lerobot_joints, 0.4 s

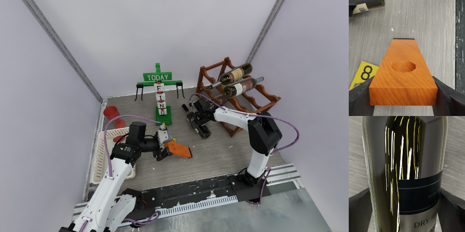R joints 27 111 76 -28 3 6, 385 -115 38, 42 16 -89, 35 -94 0, 74. L joints -23 62 52 -39 51 42, 195 97 202, 8 -88 -47, -100 -9 0, 62. Camera -27 107 824, 53 -8 -84, -17 -99 -1
{"right_j1.pos": 27.0, "right_j2.pos": 111.2, "right_j3.pos": 76.3, "right_j4.pos": -28.2, "right_j5.pos": 3.3, "right_j6.pos": 5.8, "right_grip.pos": 84, "left_j1.pos": -23.0, "left_j2.pos": 62.1, "left_j3.pos": 52.3, "left_j4.pos": -39.0, "left_j5.pos": 51.1, "left_j6.pos": 41.7, "left_grip.pos": 70}

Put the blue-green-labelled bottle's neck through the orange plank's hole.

{"right_j1.pos": 27.0, "right_j2.pos": 108.2, "right_j3.pos": 82.3, "right_j4.pos": -37.6, "right_j5.pos": 3.2, "right_j6.pos": 5.6, "right_grip.pos": 66, "left_j1.pos": -23.0, "left_j2.pos": 62.1, "left_j3.pos": 52.3, "left_j4.pos": -39.0, "left_j5.pos": 51.1, "left_j6.pos": 41.7, "left_grip.pos": 45}
